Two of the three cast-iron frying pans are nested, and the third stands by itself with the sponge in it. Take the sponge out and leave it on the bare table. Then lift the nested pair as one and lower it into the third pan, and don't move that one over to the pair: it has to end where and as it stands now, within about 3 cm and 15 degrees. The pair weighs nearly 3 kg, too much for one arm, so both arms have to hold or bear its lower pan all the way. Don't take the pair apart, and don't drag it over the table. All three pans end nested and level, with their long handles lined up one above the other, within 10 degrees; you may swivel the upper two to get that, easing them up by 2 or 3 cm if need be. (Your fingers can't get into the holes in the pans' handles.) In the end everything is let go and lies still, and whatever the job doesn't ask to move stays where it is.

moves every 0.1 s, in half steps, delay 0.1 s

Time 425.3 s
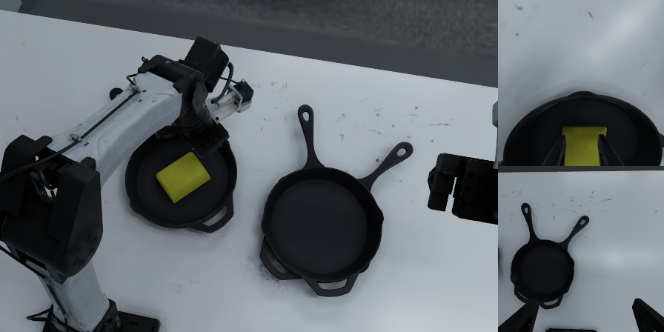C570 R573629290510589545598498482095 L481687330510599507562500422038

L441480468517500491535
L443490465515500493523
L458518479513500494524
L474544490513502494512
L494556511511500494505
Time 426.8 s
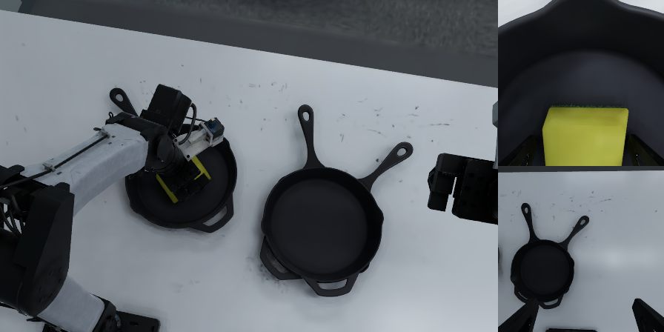C570 R573629290510589545598498482095 L470700321513598514561503421089

L499498508
L499498508
L499498508
L499498508
L497498509
L499498506
L501498504
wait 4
L498498502500498498460
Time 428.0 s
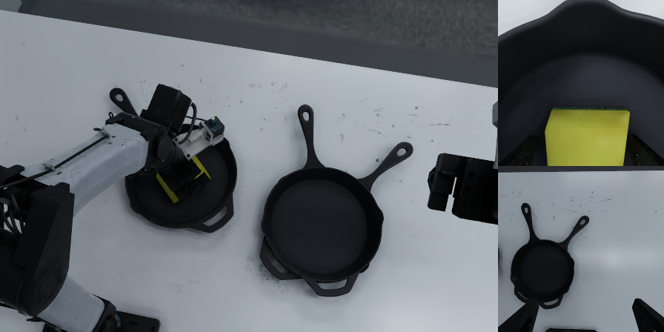C570 R573629290510589545598498482095 L470700322513598515561504421089

L500498502500498498460
L500498502500500500460
L498498502500498500460
L498498502500498500460
L498498502500498500460
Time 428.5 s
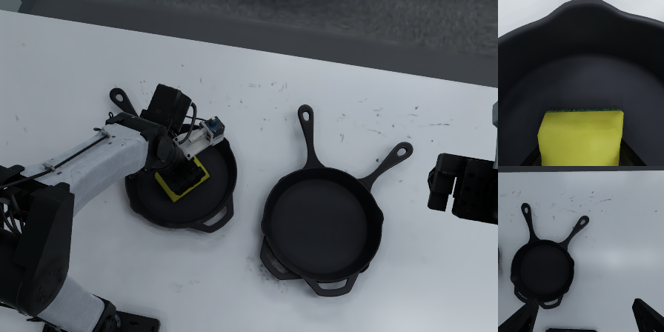C570 R573629290510589545598498482095 L470700322514598515561503421060

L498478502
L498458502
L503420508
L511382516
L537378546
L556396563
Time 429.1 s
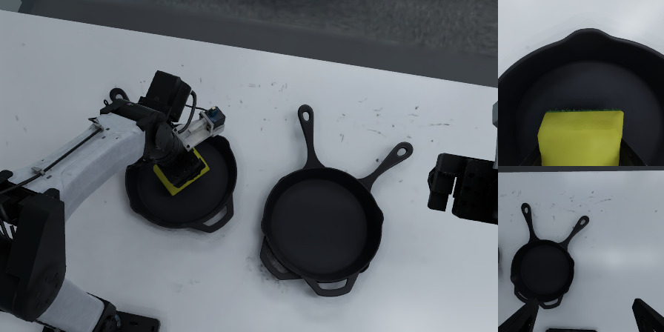C570 R573629290510589545598498482095 L471691325514598515562504421060

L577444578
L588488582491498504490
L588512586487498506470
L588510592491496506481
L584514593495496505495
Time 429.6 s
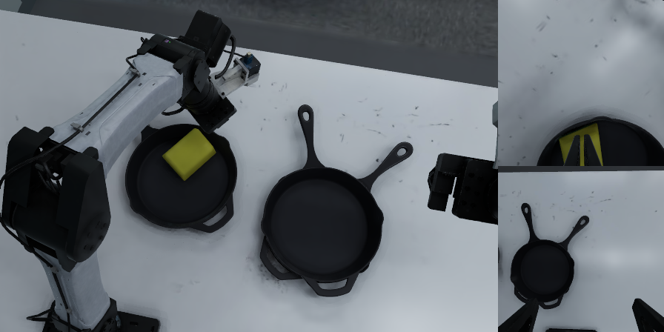C570 R573629290510589545598498482095 L491682348516597516561503421000

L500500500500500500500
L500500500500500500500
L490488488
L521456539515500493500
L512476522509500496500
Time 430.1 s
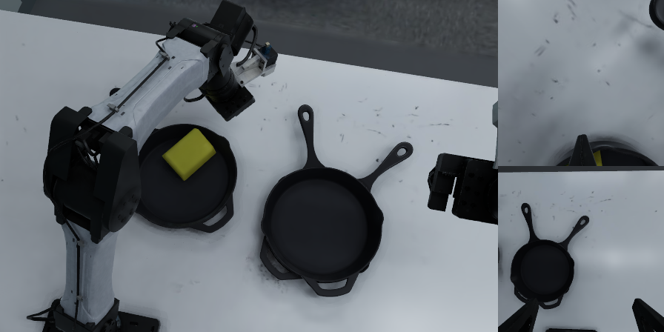C570 R573629290510589545598498482095 L496682352517597516561503420000

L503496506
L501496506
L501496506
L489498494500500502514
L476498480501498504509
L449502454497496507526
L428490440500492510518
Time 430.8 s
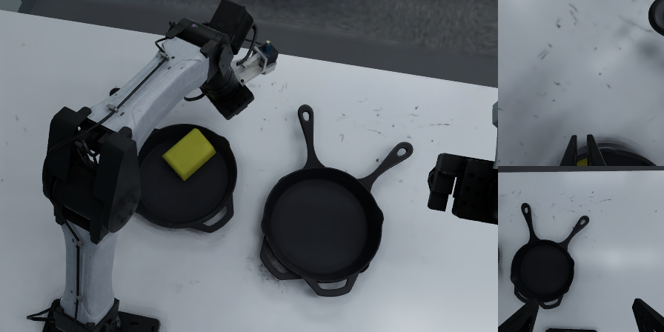C570 R573629290510589545598498482095 L494686349515598513561501420015

L414472438506490509532
L408466441510490510521
L410474439510490510531
L410482439506490513520
L426488452506494513520
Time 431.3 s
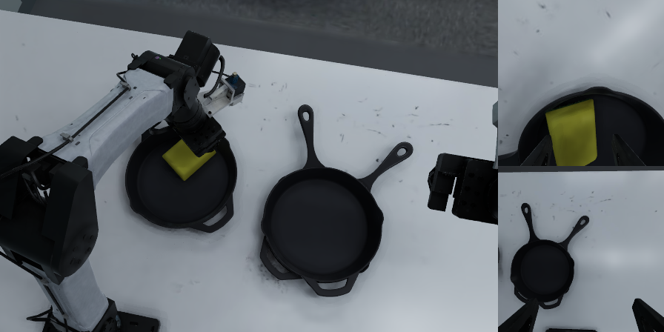C570 R573629290510589545598498482095 L475686331507599509566503425069

L441488468506496511510
L465488488507498507505
L480486500507500505500
L487486506507500503500
L489486506507500503500
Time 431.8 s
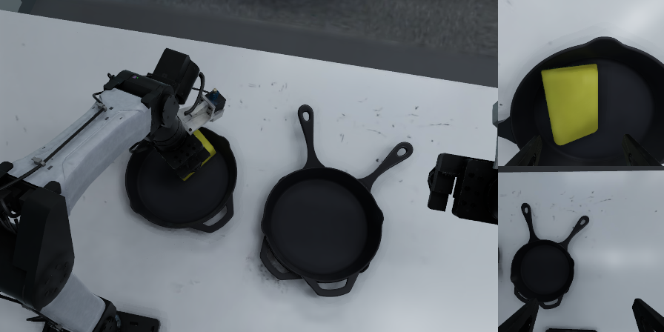C570 R573629290510589545598498482095 L469686326503600509567505426079

L489486506507500503500
L491486506507500503500
L491486504507500503500
L491486504507500503500
L491486504507500503500
L491484504507500503500
L491484504507502503500
L492486503
L492490503
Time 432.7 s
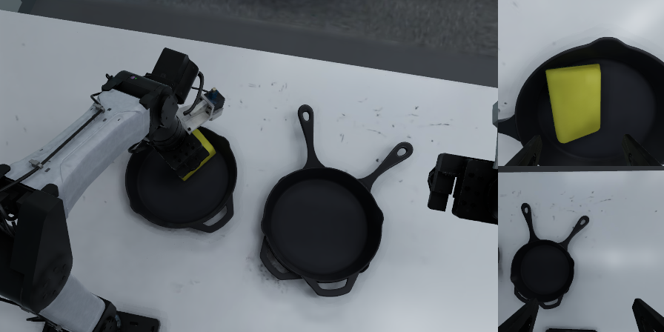C570 R573629290510589545598498482095 L469685326503599511567506426079

L494492503
L494492501
L494492501
L494492501
L494492501
L494492501
L494492501
L496496501
hold
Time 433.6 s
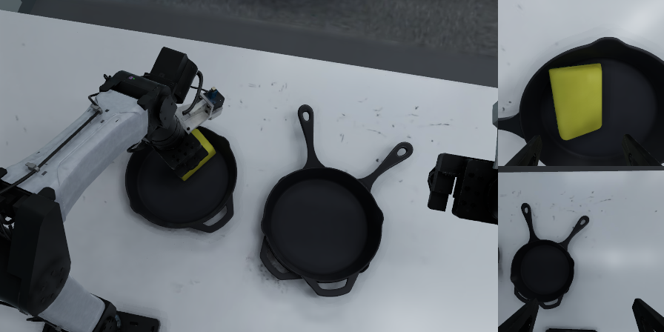C570 R573629290510589545598498482095 L468684327502599513567508426079

hold
hold
L499524504498496500500
L497548509498492498500
L500572512498492498500
L503590516498494498500
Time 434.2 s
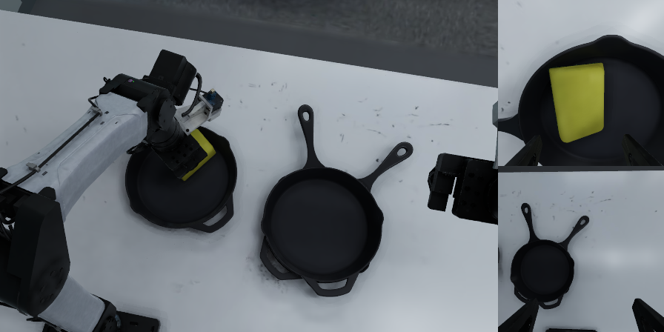C570 R573629290510589545598498482095 L468687327502599513567508426079

L507584517
L509570519
L509544519
L509530515
L506522509500494498488
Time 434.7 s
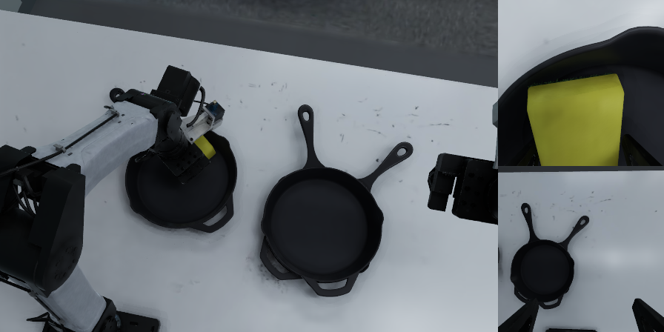C570 R573629290510589545598498482095 L468698329502599513567508427079

L505520503496494499488
L502520500496496501493
L502520500494496501500
L502520500496496501500
L502520500496496501500
L502518500496496501489
L502518500496496501489
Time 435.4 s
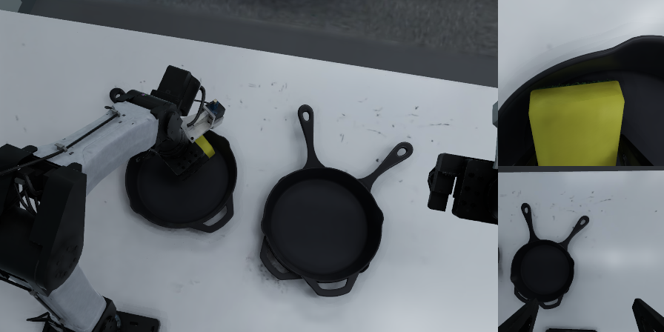C570 R573629290510589545598498482095 L468698329502599514568509427068

L502518500496496501491
L502518500496496501492
L502518500496496501492
L502516500496496501492
L502512500
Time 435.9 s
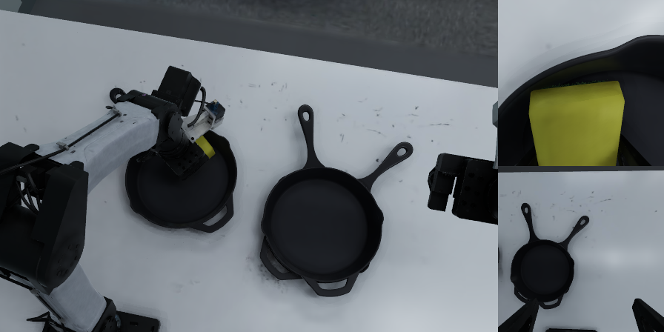C570 R573629290510589545598498482095 L468699329502599513568508427066

L502510500
L502510500
L502510500
L502510500
L502510500
L502510500
L502510500
L502500500498498500505
L502490500
L502478500
L502466500
